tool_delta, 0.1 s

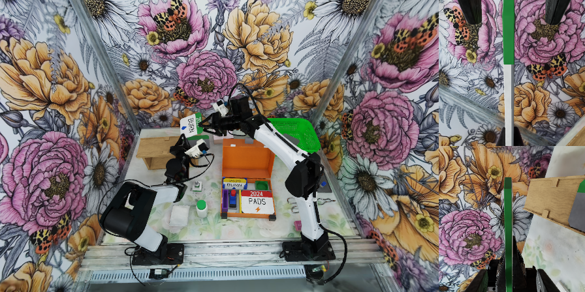R -65 555 577, -93 34 15, 36 90 25, 45. L -157 596 557, -5 -25 97, 37 89 25, 4. Camera 881, 0 76 65, 100 0 0

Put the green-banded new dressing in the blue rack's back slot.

R497500509500499500501 L500500500500500500496
